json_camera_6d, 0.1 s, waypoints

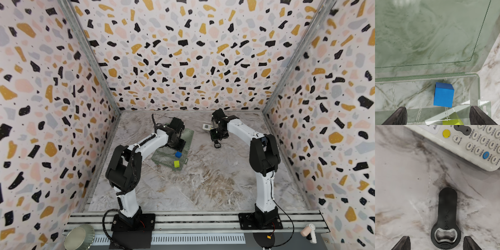R 184 83 990, -8 40 91, 97 -18 17, 53. L -62 127 909, 15 37 92, 91 31 -27, 64. Camera 868, 0 -65 -76
{"right": {"position": [0.184, 0.083, 0.990], "rotation": [-0.236, -0.897, 0.373, 0.968, -0.183, 0.171], "gripper": 0.053}, "left": {"position": [-0.062, 0.127, 0.909], "rotation": [0.387, -0.874, 0.294, 0.910, 0.312, -0.271], "gripper": 0.064}}

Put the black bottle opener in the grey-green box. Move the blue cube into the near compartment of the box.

{"right": {"position": [0.190, 0.077, 0.995], "rotation": [-0.200, -0.909, 0.364, 0.977, -0.158, 0.143], "gripper": 0.052}, "left": {"position": [-0.065, 0.148, 0.913], "rotation": [0.323, -0.858, 0.400, 0.942, 0.252, -0.220], "gripper": 0.064}}
